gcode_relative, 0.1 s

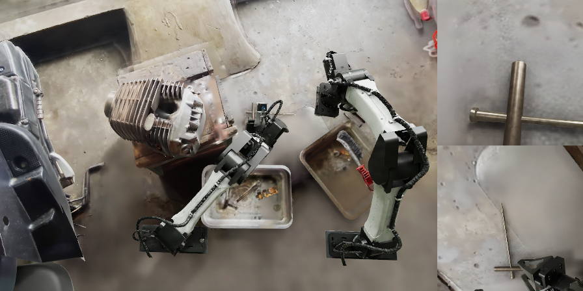R 448 -181 -118, 7 7 -100, -99 11 -6, 49. L 469 21 -332, 75 16 -64, 8 -99 -15, 38. Camera 75 132 880, 22 3 -97, 3 -100 -2

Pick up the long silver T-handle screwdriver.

T1 G91 G1 X0.0 Y0.0 Z0.0 A0.0 B0.0 C0.0 S47.6
T2 G91 G1 X0.2 Y0.1 Z-0.4 A0.0 B0.0 C0.0 S37.1
